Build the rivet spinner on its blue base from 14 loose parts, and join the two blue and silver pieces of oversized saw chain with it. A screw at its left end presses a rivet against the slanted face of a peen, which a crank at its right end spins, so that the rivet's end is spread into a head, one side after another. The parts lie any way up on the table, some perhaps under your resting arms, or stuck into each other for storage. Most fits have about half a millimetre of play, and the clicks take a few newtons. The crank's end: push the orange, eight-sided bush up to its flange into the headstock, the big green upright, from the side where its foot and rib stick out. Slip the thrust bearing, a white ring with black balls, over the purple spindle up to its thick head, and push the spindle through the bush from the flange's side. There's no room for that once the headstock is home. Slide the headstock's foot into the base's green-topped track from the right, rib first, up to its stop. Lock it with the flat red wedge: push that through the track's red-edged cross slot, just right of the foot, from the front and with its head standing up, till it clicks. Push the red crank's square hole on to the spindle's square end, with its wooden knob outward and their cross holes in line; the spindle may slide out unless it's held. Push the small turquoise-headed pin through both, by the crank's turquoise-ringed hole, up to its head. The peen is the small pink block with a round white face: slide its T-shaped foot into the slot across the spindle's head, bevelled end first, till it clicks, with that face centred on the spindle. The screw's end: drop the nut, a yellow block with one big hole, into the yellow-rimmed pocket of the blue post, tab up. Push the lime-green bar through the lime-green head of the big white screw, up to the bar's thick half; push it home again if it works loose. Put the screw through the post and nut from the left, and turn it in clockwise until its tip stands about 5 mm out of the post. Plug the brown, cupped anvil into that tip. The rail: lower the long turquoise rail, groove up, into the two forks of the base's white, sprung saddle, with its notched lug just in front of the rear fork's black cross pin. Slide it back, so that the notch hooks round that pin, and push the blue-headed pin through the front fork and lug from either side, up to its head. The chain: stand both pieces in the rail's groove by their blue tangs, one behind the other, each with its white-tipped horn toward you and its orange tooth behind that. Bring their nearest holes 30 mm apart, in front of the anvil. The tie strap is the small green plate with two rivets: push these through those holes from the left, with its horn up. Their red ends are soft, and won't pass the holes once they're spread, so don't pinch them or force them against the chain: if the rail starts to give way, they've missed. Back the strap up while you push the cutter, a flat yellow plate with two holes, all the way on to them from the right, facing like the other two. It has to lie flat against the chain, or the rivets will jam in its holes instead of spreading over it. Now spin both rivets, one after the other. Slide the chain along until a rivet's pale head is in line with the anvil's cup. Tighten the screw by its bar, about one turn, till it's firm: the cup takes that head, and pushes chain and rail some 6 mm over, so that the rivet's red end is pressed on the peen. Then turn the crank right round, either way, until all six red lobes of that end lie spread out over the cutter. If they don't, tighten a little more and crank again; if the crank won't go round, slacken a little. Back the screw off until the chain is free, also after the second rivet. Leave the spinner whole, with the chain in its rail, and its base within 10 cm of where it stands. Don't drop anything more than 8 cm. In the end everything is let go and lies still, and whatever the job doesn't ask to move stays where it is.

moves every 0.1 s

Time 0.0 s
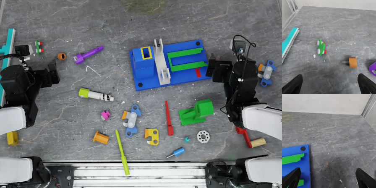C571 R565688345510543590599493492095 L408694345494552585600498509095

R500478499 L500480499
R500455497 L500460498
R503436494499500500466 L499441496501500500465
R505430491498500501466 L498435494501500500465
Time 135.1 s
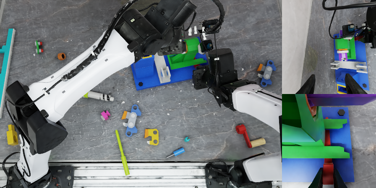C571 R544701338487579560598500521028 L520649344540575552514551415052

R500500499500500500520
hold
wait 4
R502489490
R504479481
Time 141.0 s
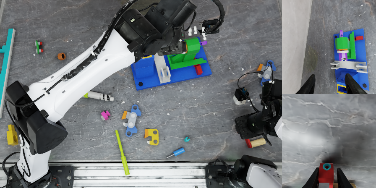C571 R576703287498600505597501526030 L520649344540575552514551415052

R498505497
R498505497
R498505497
R498505497500500500490
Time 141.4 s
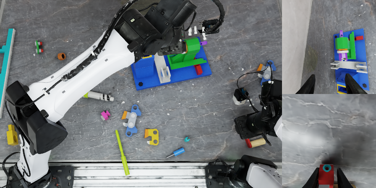C571 R576704286498600505597500526028 L520649344540575552514551415052

R499503498500500500490
R499502499500501500494
hold
hold
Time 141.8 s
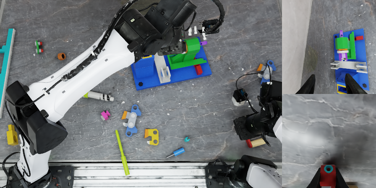C571 R576705286498600504597500526022 L520649344540575552514551415052

hold
R500500499500500500479
R500500499500500500479
R500500499500500500480
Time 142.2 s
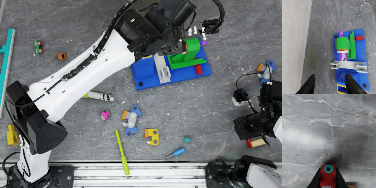C571 R576705286499600504597500526021 L520649344540575552514551415052

hold
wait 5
R498485501 L498499500503502498494
R497471502500500501490 L496498499505504497494
R497466504 L496496499506505496488
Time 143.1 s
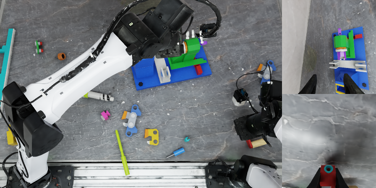C571 R575701286499600505597500526021 L519651343540575552513552415045

R489463513499502506490 L499488501509506494488
R479467515496503511490 L500485503511507492492
R472468517495504516490 L499486503512508492500
R468468520495505519490 L499486503513509491500
